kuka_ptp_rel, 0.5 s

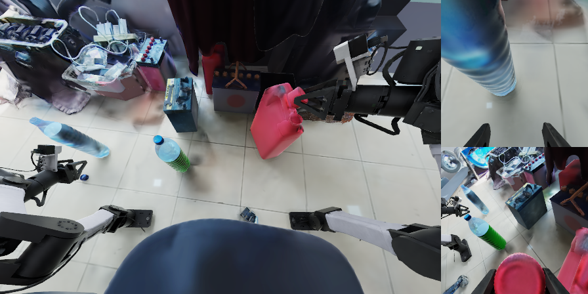R joints 13 81 104 -57 -43 -2, 310 -205 434, 42 82 -40, 74 -56 -37, 47. L joints 65 70 48 -43 43 61, 211 589 157, 74 -2 -67, -8 -99 -6, 54. Camera 51 -4 725, 38 1 -92, 1 -100 -1

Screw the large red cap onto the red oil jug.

R: PTP_REL {A1 -10.50, A2 0.42, A3 1.37, A4 -16.05, A5 0.57, A6 -25.61}
R: GRIP(45.2)
L: PTP_REL {A1 11.03, A2 4.76, A3 -3.77, A4 8.72, A5 -0.97, A6 -1.83}
L: GRIP(53.1)
